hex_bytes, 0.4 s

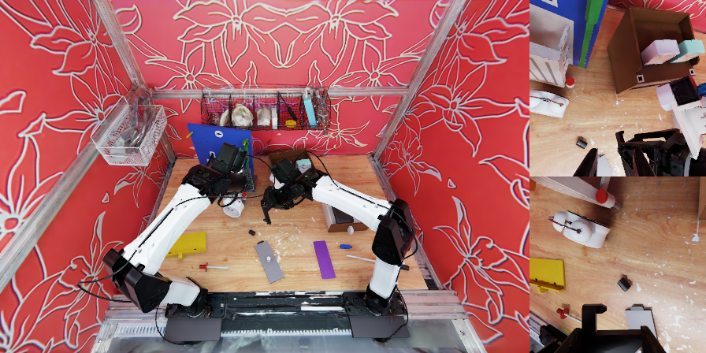R 7 677 454, -51 84 20, 86 49 14, 45. L -66 561 466, 27 75 60, 94 -34 -1, 27. Camera 862, -1 75 66, 100 1 0

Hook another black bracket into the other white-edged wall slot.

825909641871850A19FFF5BD9477546A682D603A74
